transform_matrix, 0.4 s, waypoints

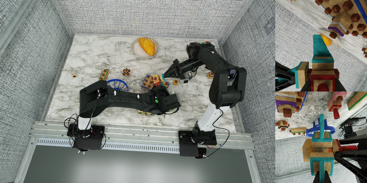R 287 -117 183, -20 83 -53, -98 -12 18, 5. L 241 -77 153, 92 -3 -39, -21 82 -53, 31. Camera -173 11 865, 46 3 -89, 6 -100 0
right matrix: -0.085 -0.976 -0.198 0.287 -0.552 -0.119 0.825 -0.117 -0.829 0.180 -0.529 0.183; gripper: 0.005
left matrix: -0.337 -0.206 0.919 0.241 -0.572 0.820 -0.026 -0.077 -0.748 -0.534 -0.394 0.153; gripper: 0.031

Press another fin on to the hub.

right matrix: -0.085 -0.976 -0.201 0.286 -0.553 -0.122 0.824 -0.113 -0.829 0.181 -0.530 0.179; gripper: 0.000
left gripper: 0.000
